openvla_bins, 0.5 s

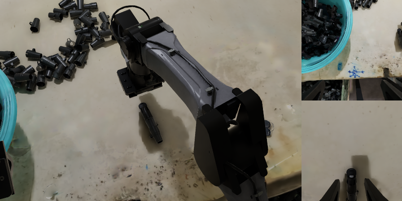R -28 -29 745, -7 36 93, 92 -34 20, 40. L -251 101 393, -14 4 99, 96 -22 15, 92. Camera 700, 0 -50 -86

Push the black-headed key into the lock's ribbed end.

128 128 128 128 128 128 111 128 128 128 128 128 128 255
